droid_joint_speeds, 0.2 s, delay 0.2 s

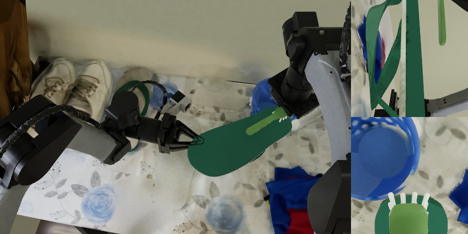R joints 9 121 119 -80 6 59, 435 -254 166, 16 -8 -98, -76 -65 -7, 25. L joints -30 133 64 67 65 -83, 348 -68 108, -9 -100 -2, -9 -1 100, 10. Camera -8 -74 799, 51 9 -85, 16 -99 0

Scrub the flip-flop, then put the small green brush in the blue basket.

[0.01, 0.01, 0.01, -0.01, 0.00, 0.00, 1.00, 0.00, 0.00, 0.00, 0.00, 0.00, 0.00, 1.00]
